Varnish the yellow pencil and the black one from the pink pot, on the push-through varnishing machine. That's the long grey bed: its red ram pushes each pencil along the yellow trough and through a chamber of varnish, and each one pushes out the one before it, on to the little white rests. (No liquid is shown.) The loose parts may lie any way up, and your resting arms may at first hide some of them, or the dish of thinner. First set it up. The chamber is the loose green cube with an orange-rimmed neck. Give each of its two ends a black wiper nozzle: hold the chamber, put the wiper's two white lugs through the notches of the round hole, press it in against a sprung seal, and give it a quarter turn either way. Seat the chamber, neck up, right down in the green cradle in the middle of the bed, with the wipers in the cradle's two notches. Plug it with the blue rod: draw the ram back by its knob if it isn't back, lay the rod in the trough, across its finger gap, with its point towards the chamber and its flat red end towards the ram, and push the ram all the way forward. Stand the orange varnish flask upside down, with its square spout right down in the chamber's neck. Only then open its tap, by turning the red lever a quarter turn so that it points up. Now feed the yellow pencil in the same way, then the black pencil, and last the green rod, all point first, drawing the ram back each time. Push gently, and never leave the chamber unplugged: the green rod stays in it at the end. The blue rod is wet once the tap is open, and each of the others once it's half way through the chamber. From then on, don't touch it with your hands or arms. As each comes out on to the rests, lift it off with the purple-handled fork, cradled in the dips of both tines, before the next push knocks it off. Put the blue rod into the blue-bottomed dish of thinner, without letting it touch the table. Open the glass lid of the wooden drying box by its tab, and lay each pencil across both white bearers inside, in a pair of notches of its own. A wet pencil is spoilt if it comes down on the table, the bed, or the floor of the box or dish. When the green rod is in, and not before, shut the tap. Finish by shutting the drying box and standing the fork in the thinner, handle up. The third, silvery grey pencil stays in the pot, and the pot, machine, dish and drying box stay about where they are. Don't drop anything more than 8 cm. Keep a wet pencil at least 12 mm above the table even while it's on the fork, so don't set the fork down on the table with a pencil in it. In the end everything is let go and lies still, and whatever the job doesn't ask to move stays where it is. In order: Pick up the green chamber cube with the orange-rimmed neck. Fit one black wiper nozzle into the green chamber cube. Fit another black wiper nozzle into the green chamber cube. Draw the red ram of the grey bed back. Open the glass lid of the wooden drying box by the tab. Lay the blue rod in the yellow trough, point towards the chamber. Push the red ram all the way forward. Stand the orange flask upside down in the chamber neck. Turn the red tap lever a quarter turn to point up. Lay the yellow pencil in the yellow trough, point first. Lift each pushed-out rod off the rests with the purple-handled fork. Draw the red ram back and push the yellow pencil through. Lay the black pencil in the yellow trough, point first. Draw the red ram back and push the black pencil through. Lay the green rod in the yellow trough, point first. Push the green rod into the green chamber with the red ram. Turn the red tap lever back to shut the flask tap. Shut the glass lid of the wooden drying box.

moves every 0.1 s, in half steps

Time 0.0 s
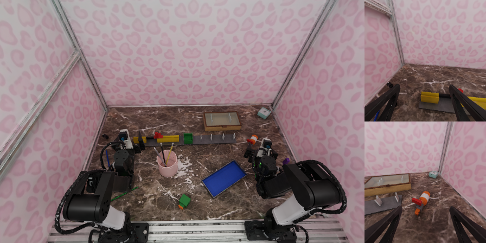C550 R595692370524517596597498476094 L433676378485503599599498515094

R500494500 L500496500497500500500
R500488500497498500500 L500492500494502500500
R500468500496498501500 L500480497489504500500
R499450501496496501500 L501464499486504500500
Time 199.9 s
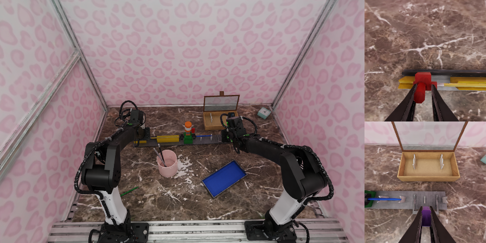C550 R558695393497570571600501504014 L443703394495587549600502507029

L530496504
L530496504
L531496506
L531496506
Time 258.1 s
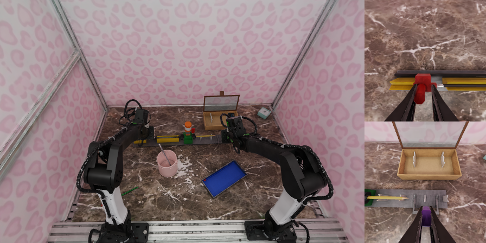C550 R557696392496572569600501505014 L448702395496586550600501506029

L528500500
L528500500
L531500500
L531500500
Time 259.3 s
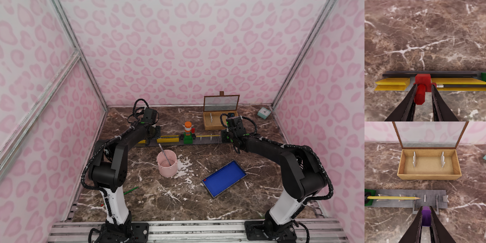C550 R557696392496572569600501505014 L457702395496586550600501506029

L530500499
L530500499
L530500499
L530500499
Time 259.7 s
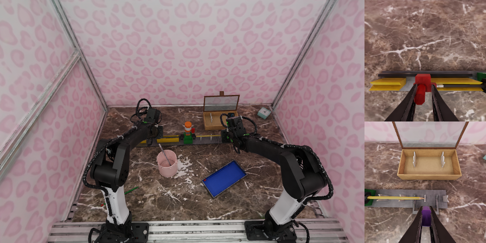C550 R557696392496572569600501505014 L460702396496587550600501506029

L528500500
L528500500
L528500500
L528500497
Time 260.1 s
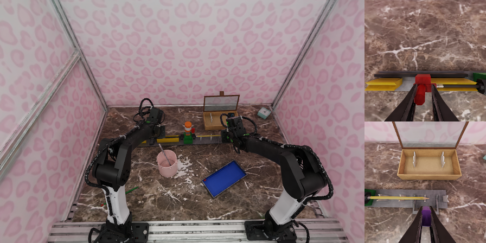C550 R557696392496572569600501505014 L463702396496587550600501506029

L528500497
L528500497
L528500497
L528500497
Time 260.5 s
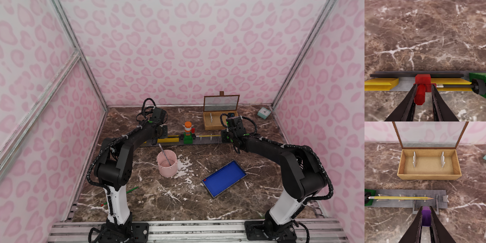C550 R557696392496572569600501505014 L466702396497587550600501506029

L528500497
L528500497
L530500499
L530500499
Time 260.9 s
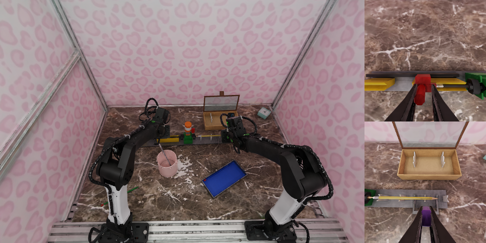C550 R557696392496572569600501505014 L469702396497587550600501505029

L528500497
L528500497
L527500499
L528500497
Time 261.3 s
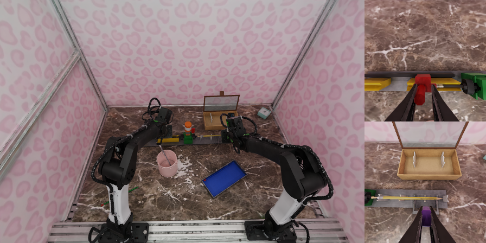C550 R557696392496572569600501505014 L472702396497587550600501505029

L528502497
L528502497
L525502497
L525502497
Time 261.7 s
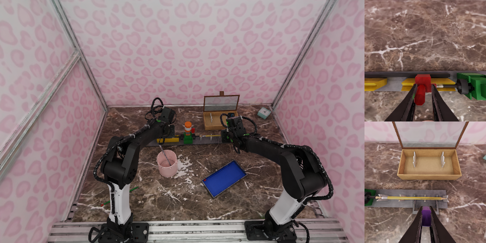C550 R557696392496572569600501505014 L475702397497587550600501505029

L525500497
L528500497
L528500497
L528502497
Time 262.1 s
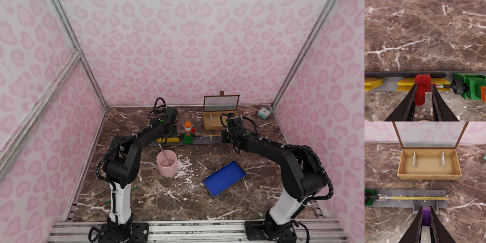C550 R557696392496572569600501505014 L478702397497587550600501505029

L527502496
L527500496
L527502496
L524500496
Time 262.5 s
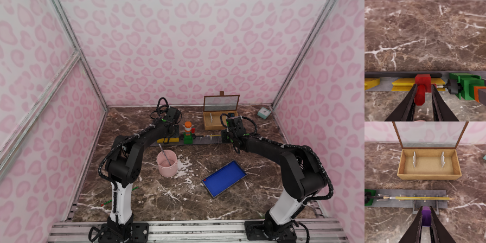C550 R557696392496572569600501505014 L481702397497587550600501505029

L524500496
L524500496
L524500496
L518502496
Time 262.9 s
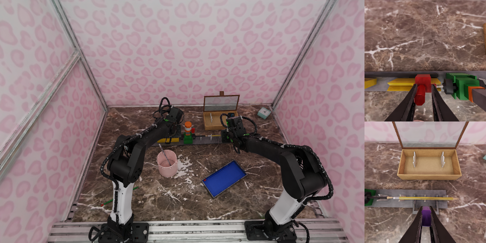C550 R557696392496572569600501505014 L483702397497587550600501506029

L514502494
L514502494
L514502494
L513502496
L513502496
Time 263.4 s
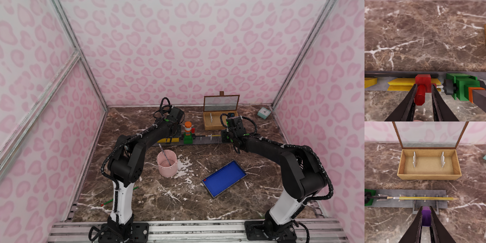C550 R557696392496572569600501505014 L483702397495587550600501507029

L513500496
L514500494
L514502494
L513502496
L514502494
L514500494
L514500494
L513502496
L514502494
L513502496
L514502494
L514500494
L514502494
L514502494
L514502494
L513500496
L513502496
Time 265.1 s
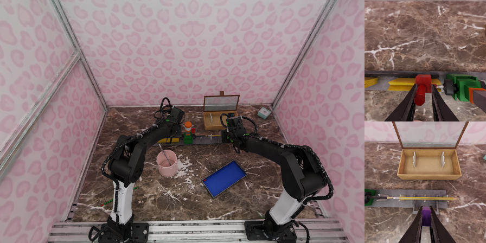C550 R557696392496572569600501505014 L483702397495586550600502507029

L513502496
L513500496
L513500496
L514500494
R500498500 L510502496
R500494500 L507502496
R499486501 L500504494
R497478503500500497490 L492506494
R497464503 L484508493497502497500
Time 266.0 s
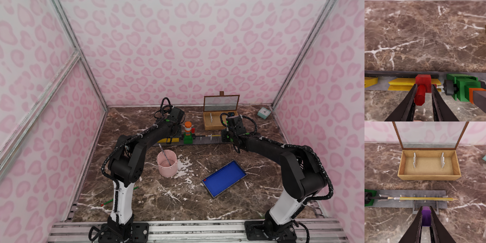C550 R557695393496572569600501505014 L483702397494586550600502507029

R500456503501500496490 L475510491
R501448501 L462510490
R504442501 L448508490
R504450516 L426498491
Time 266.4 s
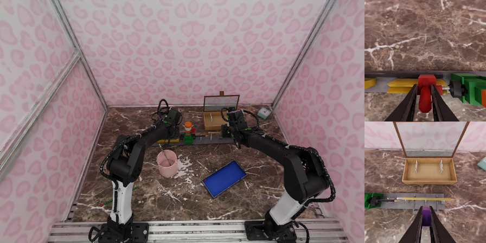C550 R557686394495571570600502505014 L480705397497587549600500506029

R507460530 L411494490
R510484552 L398492489
R508510571494500494490 L387490489
R508542585490500493490 L383490487
